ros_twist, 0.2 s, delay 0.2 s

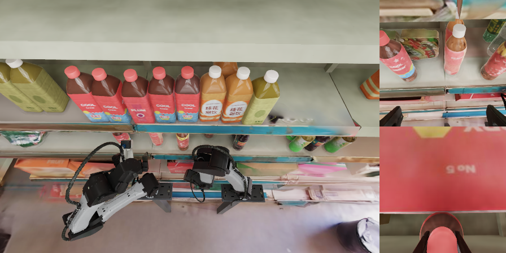R 176 -33 234, 75 -1 -67, 1 100 1, 29. L 106 270 560, 84 -3 -54, -2 -100 2, 93. Camera -185 31 1297, 51 1 -86, 2 -100 0

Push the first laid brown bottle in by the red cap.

right_twist: {linear: {x: 0.001, y: -0.001, z: -0.003}, angular: {x: -0.01, y: -0.01, z: 0.01}}
right_gripper: {position: 0.000}
left_twist: {linear: {x: 0.000, y: 0.000, z: 0.000}, angular: {x: 0.00, y: 0.00, z: 0.00}}
left_gripper: {position: 0.093}
